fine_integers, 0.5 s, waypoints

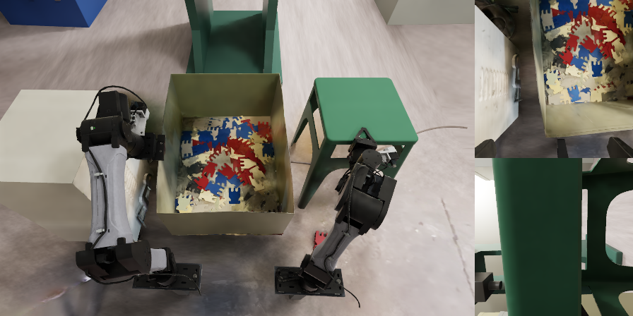R 455 -421 466, 97 -26 0, 0 0 -100, 25. L 279 261 597, 45 -1 -89, 0 -100 0, 92. Camera -154 -24 1232, 54 4 -84, 4 -100 -2
45543,-42102,46628,-10698,14000,-13958,2543,27871,26147,59708,30503,-29,7285,9200

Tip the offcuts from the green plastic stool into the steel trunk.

44154,-41445,44336,-10825,14298,-13757,0,27865,26141,59717,30500,-33,7288,9200
